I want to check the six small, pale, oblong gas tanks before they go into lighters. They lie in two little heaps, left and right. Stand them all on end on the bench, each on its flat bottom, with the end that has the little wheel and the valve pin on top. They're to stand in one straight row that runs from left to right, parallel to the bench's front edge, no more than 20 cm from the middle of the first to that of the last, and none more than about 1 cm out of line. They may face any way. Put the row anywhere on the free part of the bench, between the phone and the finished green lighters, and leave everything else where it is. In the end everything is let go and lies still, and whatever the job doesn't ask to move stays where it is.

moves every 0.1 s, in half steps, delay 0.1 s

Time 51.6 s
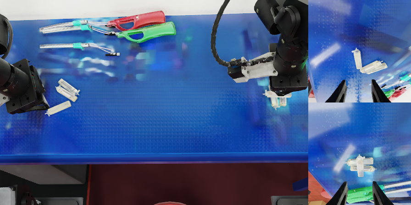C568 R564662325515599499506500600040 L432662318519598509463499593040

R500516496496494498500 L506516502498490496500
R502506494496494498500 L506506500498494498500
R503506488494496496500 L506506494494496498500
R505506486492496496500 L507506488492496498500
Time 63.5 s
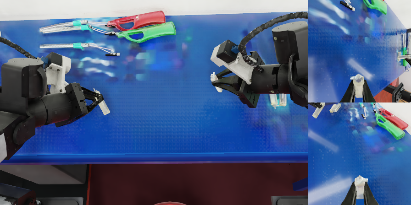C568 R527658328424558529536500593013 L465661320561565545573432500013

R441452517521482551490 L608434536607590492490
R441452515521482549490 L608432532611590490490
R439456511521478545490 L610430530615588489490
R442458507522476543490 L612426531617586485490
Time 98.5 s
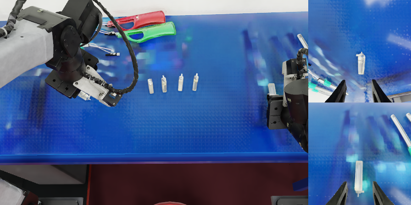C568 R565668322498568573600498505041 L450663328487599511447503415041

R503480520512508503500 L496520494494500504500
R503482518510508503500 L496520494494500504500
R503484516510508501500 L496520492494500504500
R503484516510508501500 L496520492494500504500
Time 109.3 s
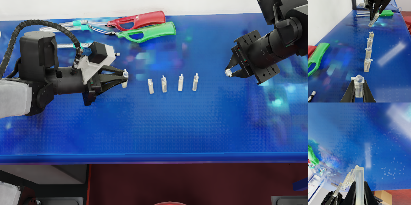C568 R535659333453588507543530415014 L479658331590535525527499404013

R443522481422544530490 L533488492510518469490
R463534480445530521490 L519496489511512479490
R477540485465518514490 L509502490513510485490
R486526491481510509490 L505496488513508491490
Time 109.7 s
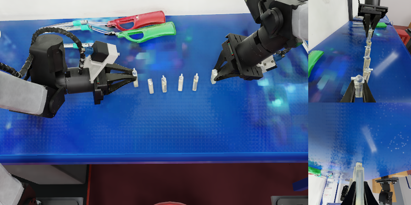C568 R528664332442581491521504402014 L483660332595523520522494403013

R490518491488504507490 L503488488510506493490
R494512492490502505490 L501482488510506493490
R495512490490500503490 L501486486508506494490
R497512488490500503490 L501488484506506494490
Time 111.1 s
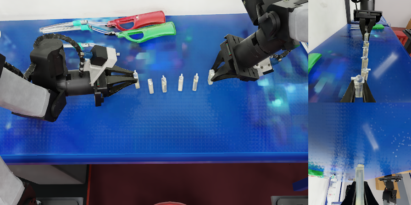C568 R527665333440580492518503402014 L484660331596519518519497402013

R497512486490500503490 L500494500
R499512486490500503490 L500494500
R499512486490498503490
R499510486490498503490
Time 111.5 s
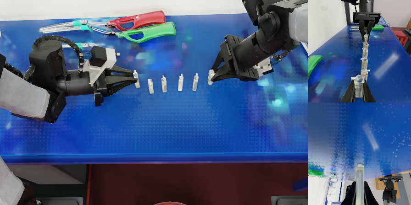C568 R527665333440580492518503402014 L484659331597518519519499402013

R497510486490498503490
R497514480486498503490
R495516476482498505490
R496518474480498505490
R496516474482498505490
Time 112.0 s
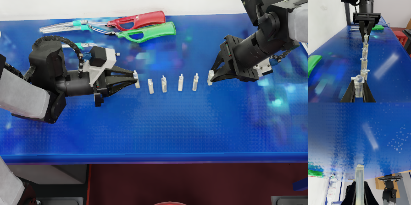C568 R527666332440579491518502402014 L484659331597518519519498402013

R497512476484498503490
R501506486492498502490
R502502494496500500490
R502502494
R502502492
R502502492
R502502492
R502502492
R502502492
R502502492
R500502492
R500502492
R500502492
R500502492
R500502492
R500502494
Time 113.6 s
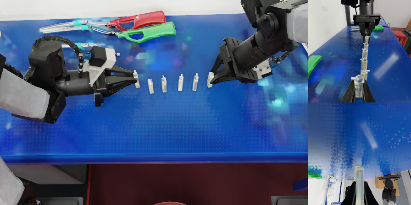C568 R527666332440579489518500402014 L484659331597518519519499402013

hold
hold
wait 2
R496502500 L500510498498502502490
R496506500500500502490 L498520496
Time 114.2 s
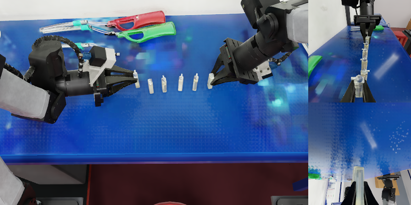C568 R527667331440579488518499402014 L484659331597518519519499402013

R496512500 L498530496496502502490
R498518500 L498538498
R498520504 L500542498
R498520508 L500538500
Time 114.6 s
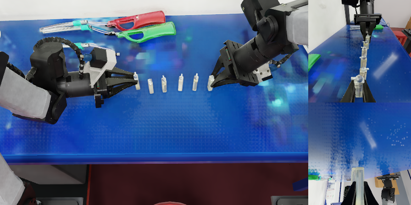C568 R527668330439579487518498402014 L484661330597519518519497402013

R498520508 L500530500
R498520508 L498528500
R498518508 L498526500
R498518508 L498526500
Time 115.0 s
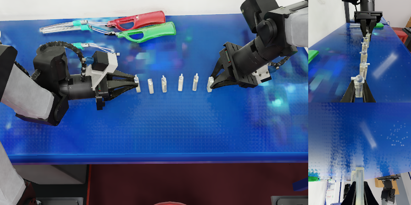C568 R527669330439578488518498402014 L484664330597519518519497402013

R498518506 L500522498
R500518504 L500518498
R502516504 L500510500
R504514506 L498506500
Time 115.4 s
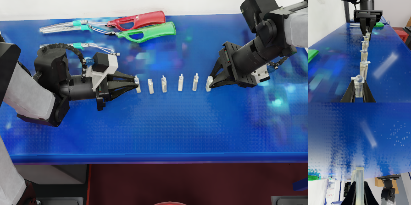C568 R526669330438577488518499402014 L484665330597518518519498402013

R506512506 L500500502500500502490
R504512504 L500500502
R504512504
R504512504
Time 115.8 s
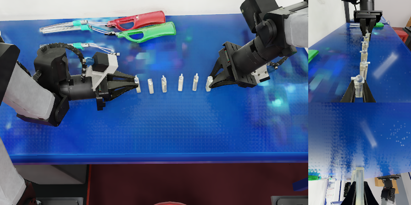C568 R526669330438577488518499402014 L484664330597518518519497402013

R504512504 L500504502
R502512504 L500504502
R502512504
R504512504
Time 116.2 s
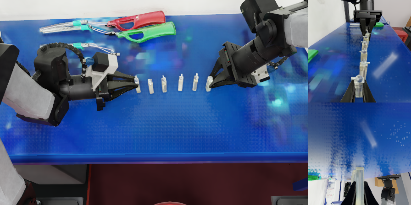C568 R526669330438577488518499402014 L484665330597519518518497402013

R504512504
R504512504
R502512504
R502512504 L500498504
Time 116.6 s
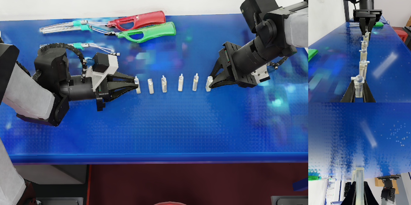C568 R526669330438577488518499402014 L484665330597519517518497402013

R502512504 L500498504
R504512504
R504512504
R504512504500500496540 L500498504502498498540
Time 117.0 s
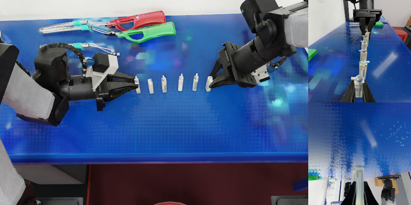C568 R526669330438577488518499402014 L484665330597519517518497402013

R502512504500500496540 L500498504502498498540
R502510504500500496530 L500498502502498498530
R502502504
R502500506
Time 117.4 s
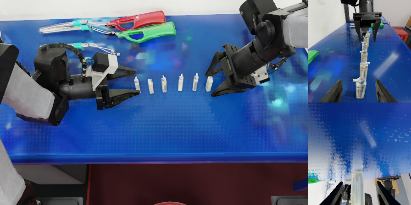C568 R527671330438578487518498402053 L484664330597519518518499402052

R502500506 L498504500
R502500506 L498504500
R508488506 L486500497
R516474509 L476494495
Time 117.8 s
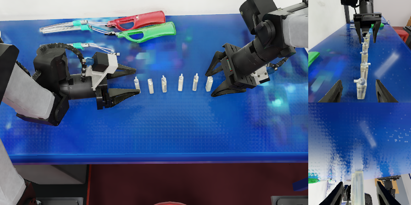C568 R527671330438578487518498402053 L484664331597518518518500402053

R527450510502502498500 L463480490496498500500
R537426514504504498500 L449470483496496500500
R553418515506512500500 L441464477494494500500
R565416514508516500500 L440464470492492500500
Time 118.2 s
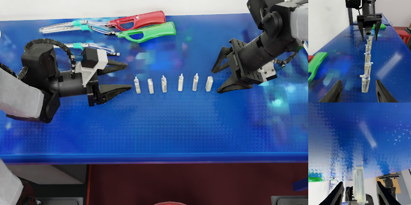C568 R531667332439578487515496401053 L478659332596518522522502403053

R562450508506516500500 L444492469488490499500
R548484505504512500500 L448520469488490499500
R526500500 L468534472486496499500
R510500495 L485528477488500499500
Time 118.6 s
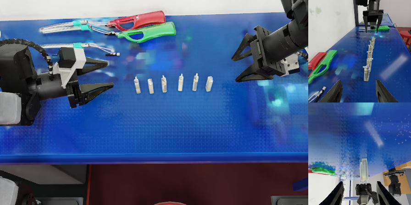C568 R541661334438578495505497400053 L469655330594518530530502405053

R502492500 L497518484492504500500
R500490502506498500500 L499514484492504498500
R500490502 L499512486492504498500
R500490502 L499510488494502498500
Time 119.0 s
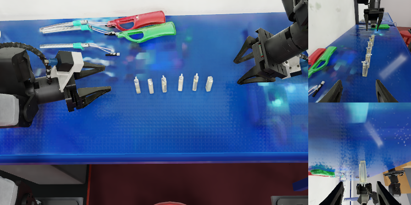C568 R541661334438578494505496400053 L468656329594519529530501404053

R500490502 L499510490494502498500
R500490502 L499510490494502498500
R500490502 L499510490494502498500
R500492502 L499510490494502498500
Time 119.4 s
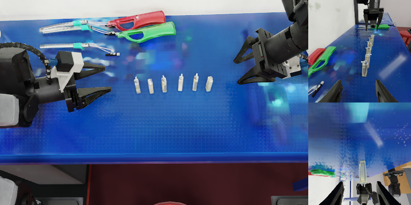C568 R541661334438578494505497400053 L468656329594519529529501404053

R500492502 L499510490494502498500
R500494502 L499510490494502498500
R500494502 L499510490494502498500
R500494502 L498510492494500498500
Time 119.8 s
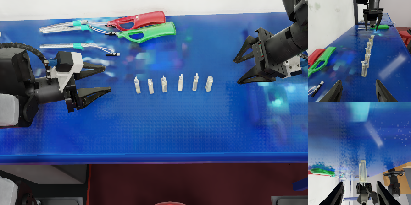C568 R541661334438578495505497400053 L468656328594518529529500404053

R500494502 L498508494
R500494502 L498506496
hold
hold
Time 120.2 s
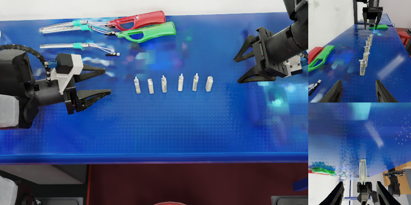C568 R541660334438578495505498400053 L468657328594518528529499404053

hold
hold
hold
hold
hold
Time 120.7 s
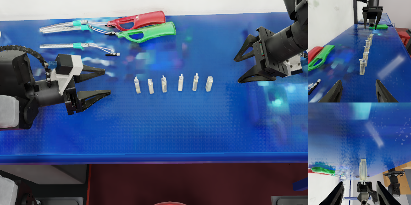C568 R541660334438578496505499400053 L468657327594518528529499404053

hold
hold
hold
hold
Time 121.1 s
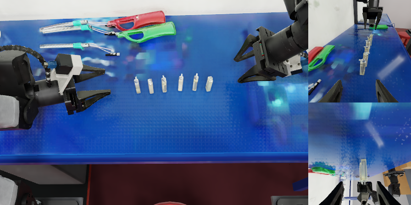C568 R541660334438578496505499400053 L468657327594518528529498404053

hold
hold
hold
hold
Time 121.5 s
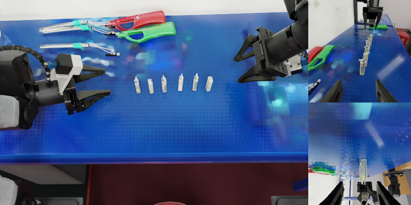C568 R541660334438578496505499400053 L468657327594518528529498404053

hold
hold
hold
hold
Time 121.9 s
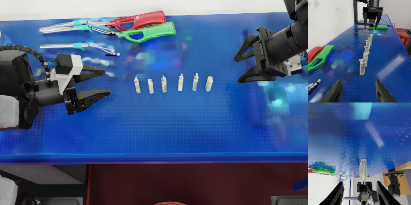C568 R541660334438578496505499400053 L468657327594518528529498404053

done
